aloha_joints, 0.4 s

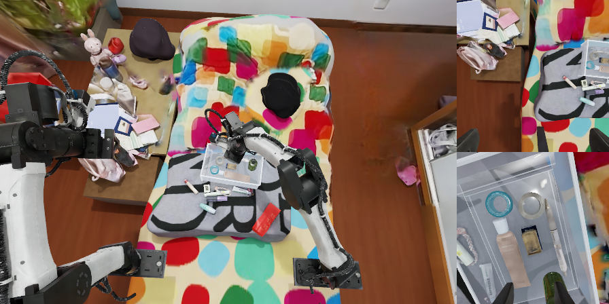R joints 36 145 113 -48 -5 -31, 410 6 127, 8 18 -98, 92 -38 1, 34. L joints 13 77 98 -84 6 11, 276 352 478, 45 -1 -89, -1 -100 0, 94. Camera 26 17 1016, 41 1 -91, 5 -100 1
[0.218, 1.352, 1.715, -1.470, 0.108, 0.198, 1.00, 0.626, 2.535, 1.977, -0.842, -0.092, -0.545, 0.36]

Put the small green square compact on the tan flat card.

[0.218, 1.352, 1.715, -1.470, 0.108, 0.198, 1.00, 0.839, 2.407, 1.812, -0.726, 0.096, 0.243, 0.35]
